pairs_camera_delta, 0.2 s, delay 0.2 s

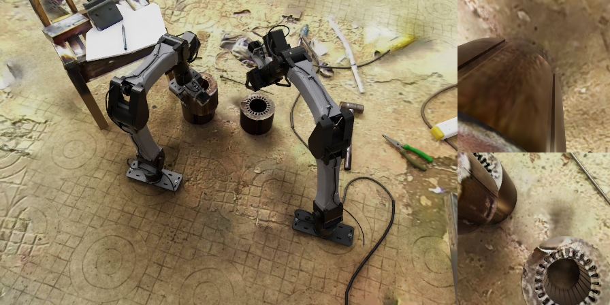R 90 -242 1178, -40 9 91, 82 -40 40, 58. L -139 -205 1238, 13 47 87, -72 65 -25, 61. Camera 1135, 0 -52 -86

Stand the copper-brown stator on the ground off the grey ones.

R: position x=-60 y=-29 z=+12 rotation rx=+3.8 ry=-3.0 rz=+4.7 grip=-1 | L: position x=+6 y=+2 z=-1 rotation rx=-1.0 ry=+2.9 rz=-0.5 grip=+1
